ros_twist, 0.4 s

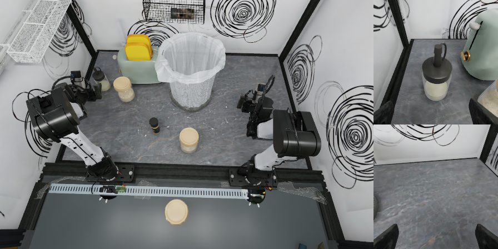R 364 -319 104, 95 -3 -32, -5 -100 -6, 93. L 396 455 116, 94 -2 -34, -1 -100 2, 93. Camera -199 -24 863, 47 1 -88, 3 -100 1

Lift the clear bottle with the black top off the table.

right_twist: {linear: {x: 0.000, y: 0.000, z: 0.000}, angular: {x: 0.00, y: 0.00, z: 0.00}}
right_gripper: {position: 0.093}
left_twist: {linear: {x: -0.009, y: -0.007, z: 0.004}, angular: {x: -0.01, y: -0.02, z: 0.00}}
left_gripper: {position: 0.093}
